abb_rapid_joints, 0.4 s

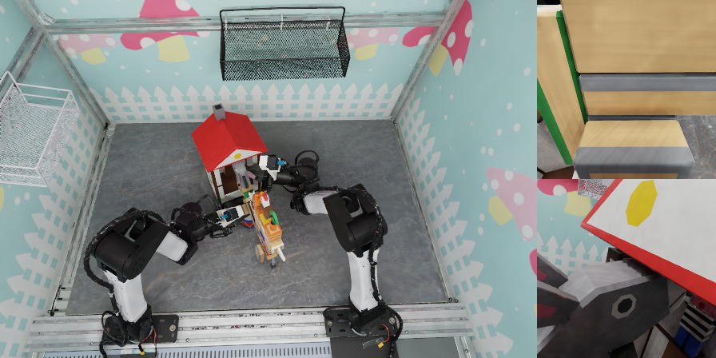R joints 23 121 62 74 -59 -2, 393 18 200, 12 98 13, 96 -15 25, 0. L joints -31 110 29 72 33 30, 319 13 93, 44 -89 -14, -84 -36 -41, 30. Camera -105 -27 986, 51 -3 -86, -3 -100 2
T_ROB_R: MoveAbsJ [22.7,120.9,61.7,74.1,-59.2,-2.3], vmax, fine, tool0;
T_ROB_R: g_MoveTo 0.0;
T_ROB_L: MoveAbsJ [-30.6,110.4,29.5,71.8,32.6,29.8], vmax, fine, tool0;
T_ROB_L: g_MoveTo 29.8;

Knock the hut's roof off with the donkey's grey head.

T_ROB_R: MoveAbsJ [23.9,115.5,61.1,73.6,-58.7,-2.5], vmax, fine, tool0;
T_ROB_L: MoveAbsJ [-30.6,111.9,28.6,68.2,32.3,29.5], vmax, fine, tool0;
T_ROB_L: g_MoveTo 0.0;
